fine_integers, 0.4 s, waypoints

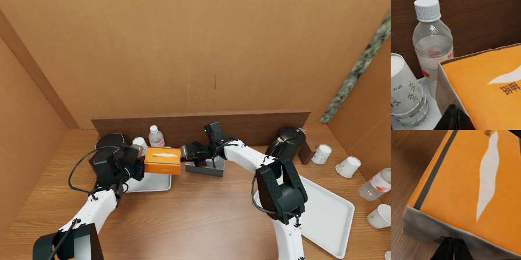R 410 88 159, 0 88 -47, 91 20 37, 0. L 405 242 185, 82 -42 -39, -46 -89 0, 0. Camera -43 31 820, 69 0 -73, -2 -100 -2
41026,8823,15906,-12329,-19462,-11608,0,40468,24172,18473,23595,-5681,15560,0

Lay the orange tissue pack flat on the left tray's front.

40665,14443,15785,-12813,-18980,-12361,0,38834,26529,14636,22747,-6225,14498,0
